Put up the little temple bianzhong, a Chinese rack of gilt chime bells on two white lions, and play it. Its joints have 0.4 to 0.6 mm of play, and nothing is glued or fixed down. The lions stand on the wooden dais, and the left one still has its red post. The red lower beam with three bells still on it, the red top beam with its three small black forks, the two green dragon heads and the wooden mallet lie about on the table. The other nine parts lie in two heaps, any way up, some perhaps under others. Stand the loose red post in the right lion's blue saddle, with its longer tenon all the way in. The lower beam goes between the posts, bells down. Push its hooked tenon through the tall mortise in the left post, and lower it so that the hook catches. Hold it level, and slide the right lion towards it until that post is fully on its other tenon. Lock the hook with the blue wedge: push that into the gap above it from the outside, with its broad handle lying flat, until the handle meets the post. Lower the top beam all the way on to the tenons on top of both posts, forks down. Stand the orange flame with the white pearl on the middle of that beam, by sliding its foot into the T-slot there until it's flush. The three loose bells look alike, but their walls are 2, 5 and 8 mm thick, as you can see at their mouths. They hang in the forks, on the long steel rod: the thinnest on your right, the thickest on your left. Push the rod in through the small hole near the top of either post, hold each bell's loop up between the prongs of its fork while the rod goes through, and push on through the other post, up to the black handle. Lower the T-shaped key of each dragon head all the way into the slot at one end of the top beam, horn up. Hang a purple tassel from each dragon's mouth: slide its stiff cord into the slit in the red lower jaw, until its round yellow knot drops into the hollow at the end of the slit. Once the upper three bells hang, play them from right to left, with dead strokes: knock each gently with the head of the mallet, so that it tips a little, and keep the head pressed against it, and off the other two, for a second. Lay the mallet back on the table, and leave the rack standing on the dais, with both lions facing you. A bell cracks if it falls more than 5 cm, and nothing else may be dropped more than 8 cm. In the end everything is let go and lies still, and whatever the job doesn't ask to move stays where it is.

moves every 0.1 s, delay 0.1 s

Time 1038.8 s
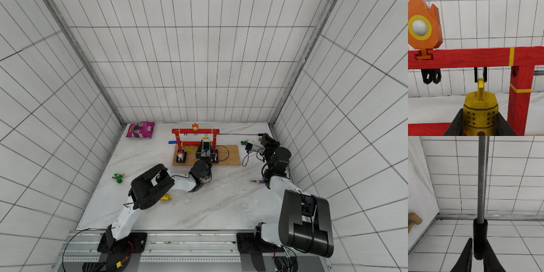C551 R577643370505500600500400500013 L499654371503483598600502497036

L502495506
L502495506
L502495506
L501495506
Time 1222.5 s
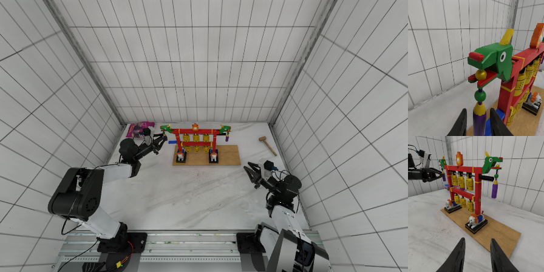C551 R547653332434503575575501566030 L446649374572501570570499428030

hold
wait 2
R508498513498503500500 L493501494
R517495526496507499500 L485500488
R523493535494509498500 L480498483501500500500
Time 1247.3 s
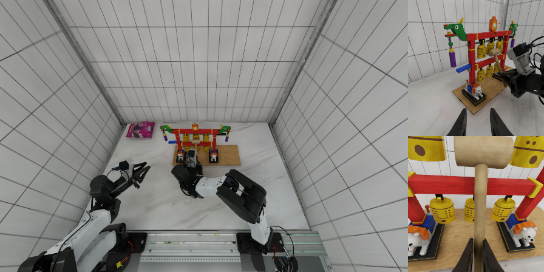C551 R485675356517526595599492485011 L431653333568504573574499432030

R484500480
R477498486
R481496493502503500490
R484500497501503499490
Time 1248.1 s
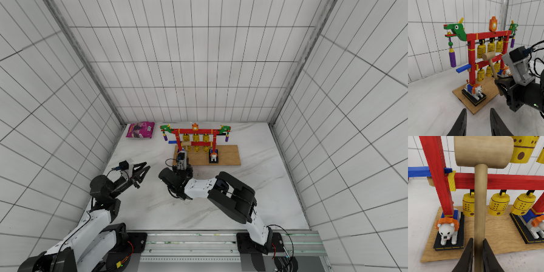C551 R473674354516526595599494485011 L431653333568504573574499432030

R503501504500502497490
R503501503500502497490
R503500505500502497490
R504500507
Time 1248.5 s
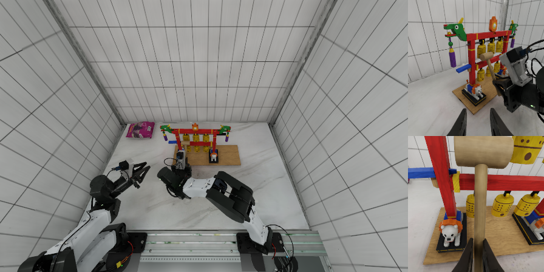C551 R472675355516525595599493485011 L431653333568504573574499432030

R503499508
R502500508
R501499505
R500499502
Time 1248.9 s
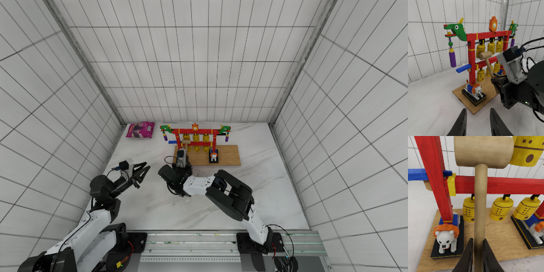C551 R473675357518525595598492483011 L431653333568504573574499432030

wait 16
R499500497
R498500494501499500490
R499500494
R500500492
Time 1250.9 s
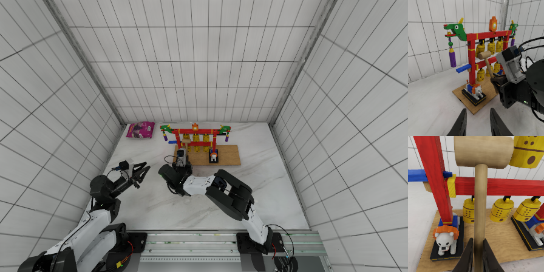C551 R473674357518525595598492484011 L431653333568504573574499432030

R500501490
R502501491
R503501493
R505501495
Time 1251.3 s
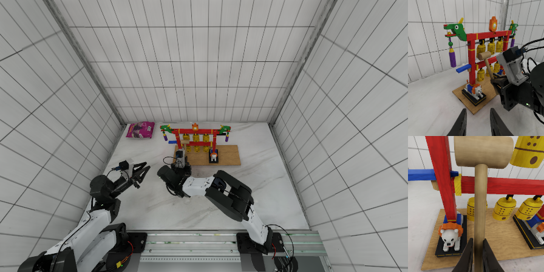C551 R472674356517525595599492485011 L431653333568504573574499432030

R506501495
R506501495
R506501495
R504499496
R502496498
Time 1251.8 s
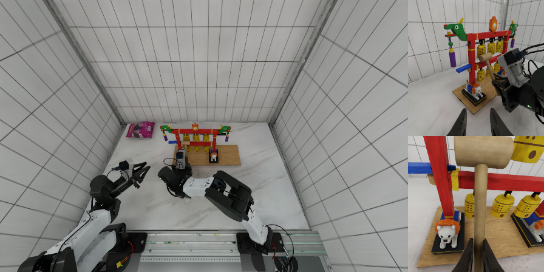C551 R473676355518525595598489484011 L431653333568504573574499432030

R501495499
R501495500
R500494500
R499494500
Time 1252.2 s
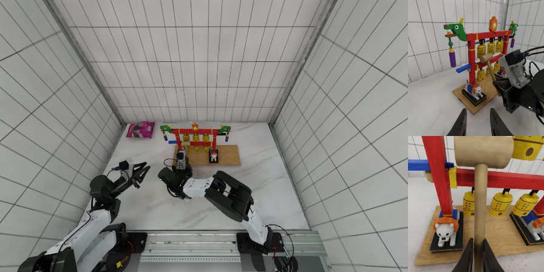C551 R473676355518525595598490484011 L431653333568504573574499432030

R499495500
R499497500
hold
hold
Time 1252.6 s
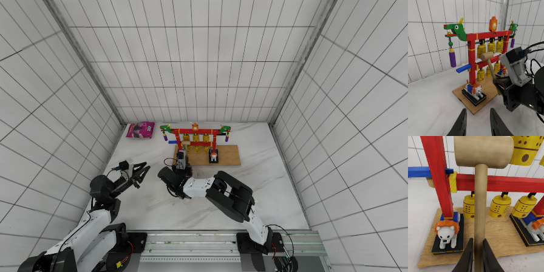C551 R473675355518524595598491484011 L431653333568504573574499432030

hold
R499501486
R498501471499500500490
R493498466494494498490
R489495470489489496490
R489493486486484495490
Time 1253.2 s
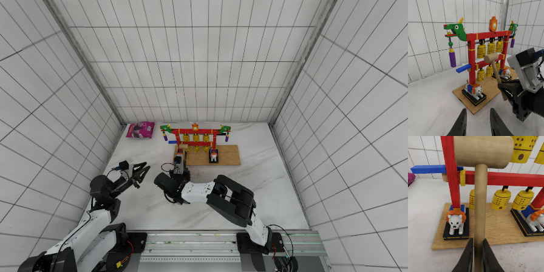C551 R469671345510527596599493491011 L431653333568504573574499432030

R486495497483480494490
R483496502483477492490
R480496502484474490490
R477491500486471491490
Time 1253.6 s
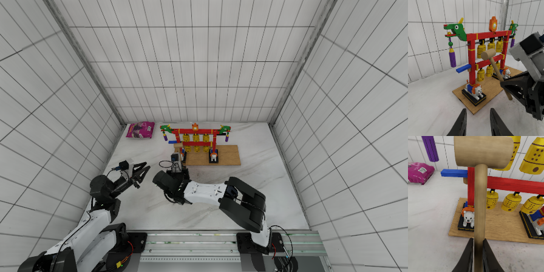C551 R466668345496538592599490508011 L431653333568504573574499432030

R473484498488469493490
R473476497491468494490
R474471497493467495490
R478466499496467496490
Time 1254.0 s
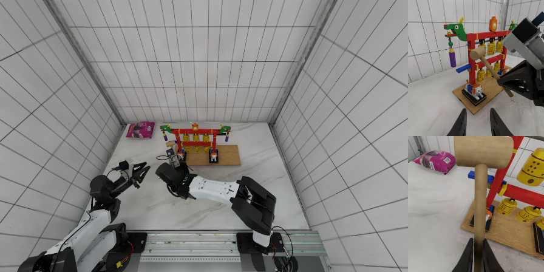C551 R460661344474547585593488535011 L431653333568504573574499432030

R482462500499466496490
R489452504503467497490
R495444508507467498490
R504438514511470499490
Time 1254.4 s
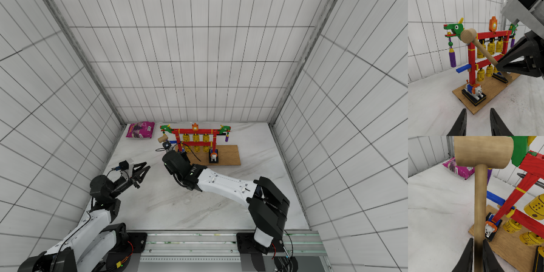C551 R459647347454547575580486558011 L431653333568504573574499432030

R510435517513473499490
R517438520515478499490
R522441521516482498490
R528447522516487497490
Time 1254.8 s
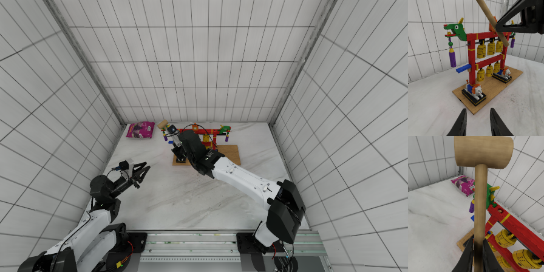C551 R468626356441535573570477568011 L431653333568504573574499432030

R533449523516490497490
R538452525516493496490
R542454525515495495490
R539463522513496495490
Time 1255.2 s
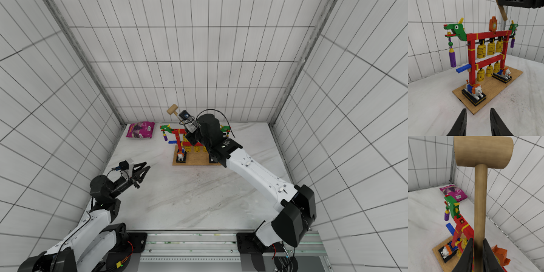C551 R483612366443526578570465563011 L431653333568504573574499432030

R534471519510496494490
R530479516508496494490
R518485511506496495490
R520491512504497495490
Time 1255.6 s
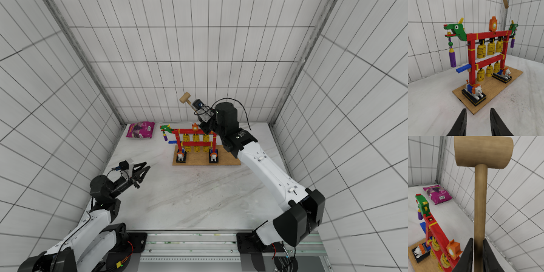C551 R494606372446522581569458558011 L431653333568504573574499432030

R524495515502499494490
R532495520502500494490
R525497517501500495490
R523506518499500495490
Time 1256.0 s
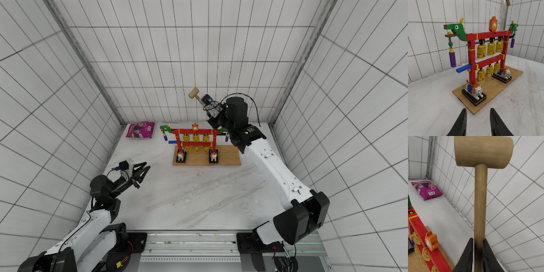C551 R505603376451522584570453553011 L431653333568504573574499432030

R522515520496500494490
R528520524494501494490
R523519522495501495490
R522523521494501495490
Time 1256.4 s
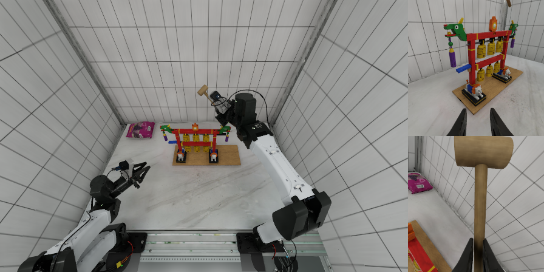C551 R516605382458527586572451550011 L431653333568504573574499432030

R521525520493501495490
R527527523492502495490
R523523520493502496490
R523526519492501497490
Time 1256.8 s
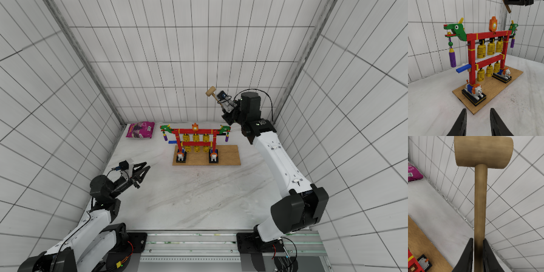C551 R524611386464534587573452549011 L431653333568504573574499432030

R523528518491501497490
R529531521491502496490
R523527518492502497490
R522529516491501497490
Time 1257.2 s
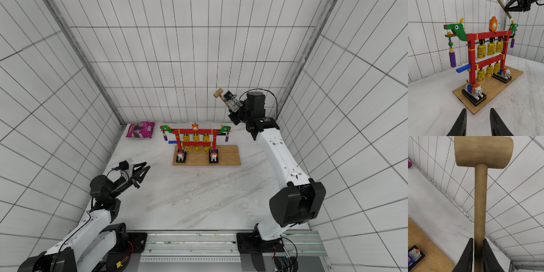C551 R533616390470540587574453547011 L431653333568504573574499432030

R523530516491501497490
R530532518490503497490
R525529515492502498490
R525532513491502498490
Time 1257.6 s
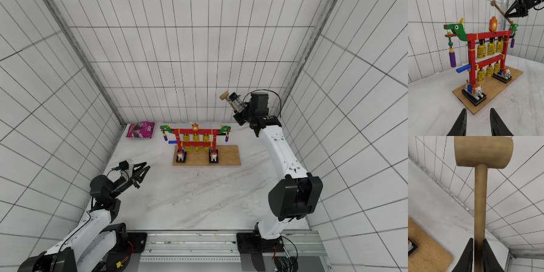C551 R541623393476547585576454547011 L431653333568504573574499432030

R525533512490502498490
R531537514489503498490
R526532513491502498490
R526535510490502499490
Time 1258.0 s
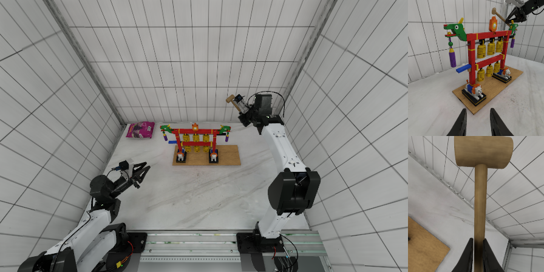C551 R551631396483555582578457545011 L431653333568504573574499432030

R526535509490502499490
R531537510489503499490
R526533509490502499490
R526535507489502499490
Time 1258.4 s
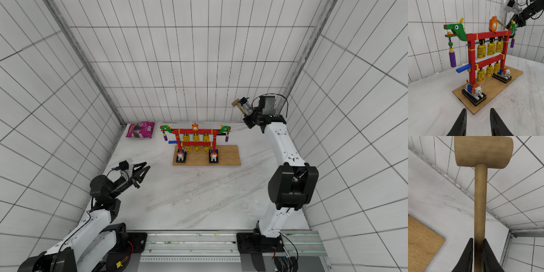C551 R559638397488561578580459544011 L431653333568504573574499432030

R526537505489501500490
R531540505488502500490
R526536504490501500490
R526538502489502501490
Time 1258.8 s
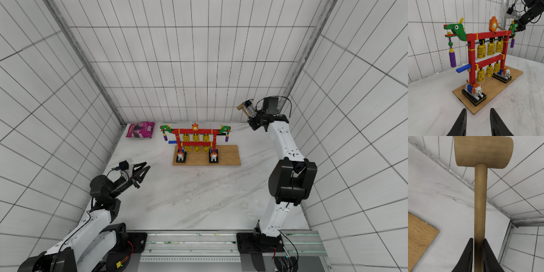C551 R569646398493568573582462543011 L431653333568504573574499432030

R525538500489502501490
R530541500488502501490
R525536501490502501490
R526539499489502502490
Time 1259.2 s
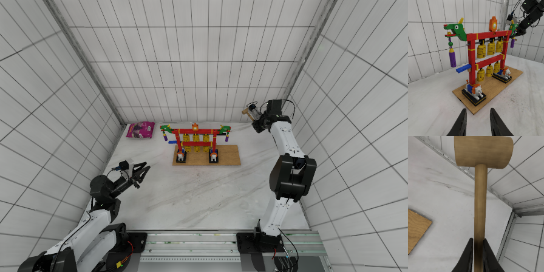C551 R576653397497574568583465542011 L431653333568504573574499432030

R525540496488502502490
R529543495487502502490
R524537496489501502490
R525539493488501503490
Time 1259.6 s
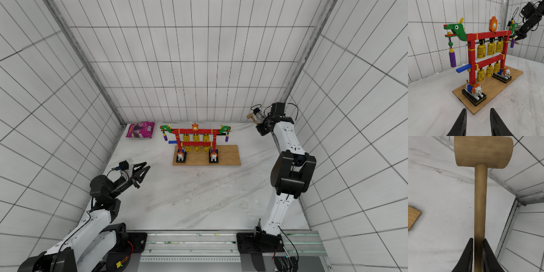C551 R585662396501579561586468541011 L431653333568504573574499432030

R524540491488501503490
R528543490487502503490
R523538491489502503490
R523540488488502504490
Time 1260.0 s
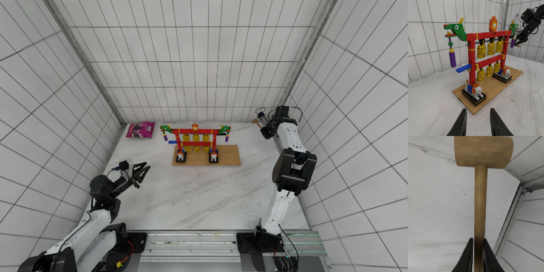C551 R593670393504585553588472539011 L431653333568504573574499432030

R523541486488502505490
R527544484487502505490
R521539487488501505490
R520541485488501505490
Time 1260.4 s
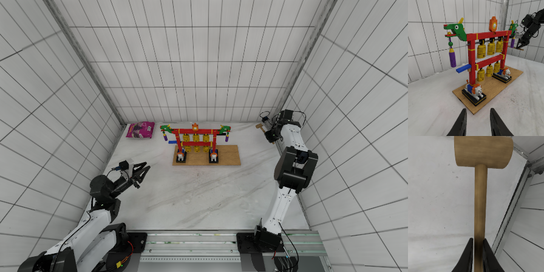C551 R601677389505589546590476537011 L431653333568504573574499432030

R517540485488501505490
R515538485489501505490
R513538486490501506490
R510536487492500506490
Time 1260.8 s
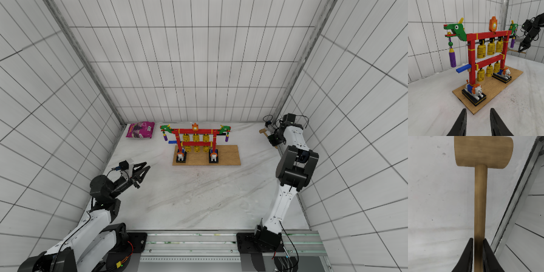C551 R607685386506592539591480535011 L431653333568504573574499432030

R505535490493499505490
R502534492494498505490
R500535493495498505490
R499533493495498505490
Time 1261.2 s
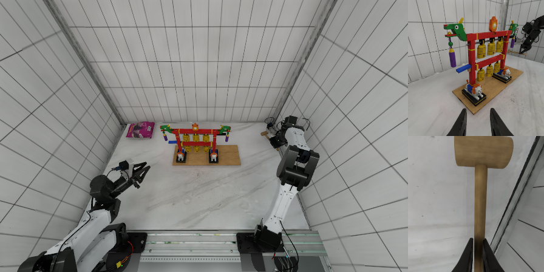C551 R608688385506593537592480535011 L431653333568504573574499432030

R499533493495498505490
R500531494496498505490
R499533494496498505490
R499534494496498505490
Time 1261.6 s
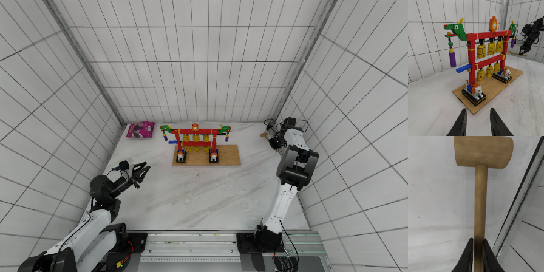C551 R608691385506593537592480535011 L431653333568504573574499432030

R499533494496498506490
R499530495496498505490
R499527494496498505490
R498525494496498505490
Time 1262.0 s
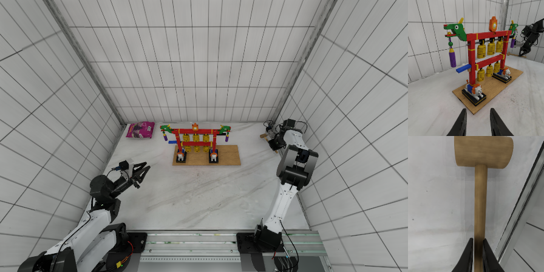C551 R608692385506593537592480535011 L431653333568504573574499432030

R498524493495498506490
R497524493495498506490
R497524493495498506490
R497520494496499505515
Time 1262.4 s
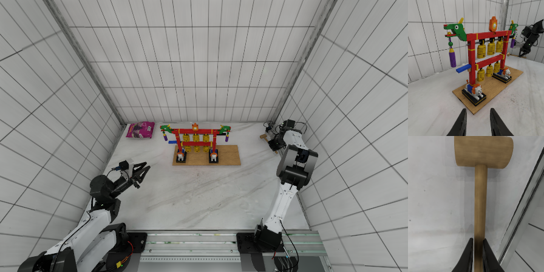C551 R609696384505593535592482536011 L431653333568504573574499432030

R497510496498499504515
R496502498499499503513
R495502498
R496502498
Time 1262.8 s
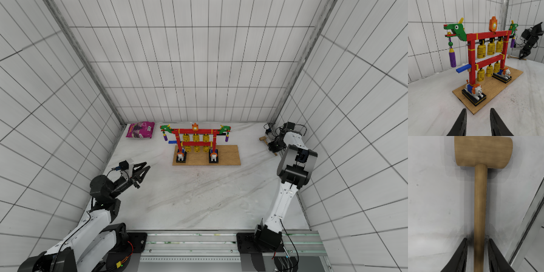C551 R608698384501594534592485536025 L431653333568504573574499432030

R497502499
R499502499
hold
hold
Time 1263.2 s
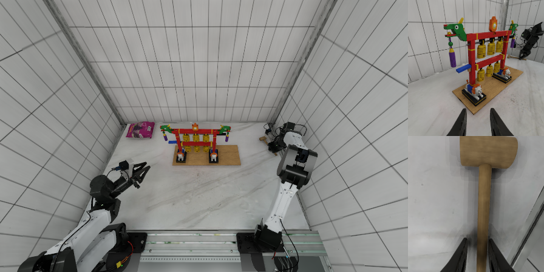C551 R608698383501594534592486537025 L431653333568504573574499432030

hold
R500487498
R500472497
R498458497504501501500
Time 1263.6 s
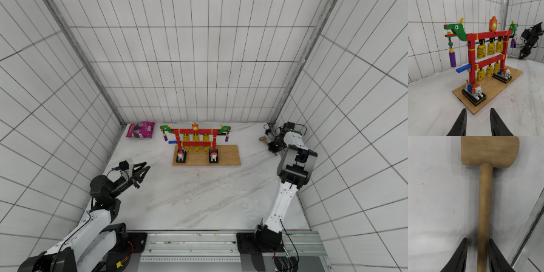C551 R608697382500595532592488537025 L431653333568504573574499432030

R496447500508502502500
R489442501516503505500
R484433504523505508500
R480434505528505510500
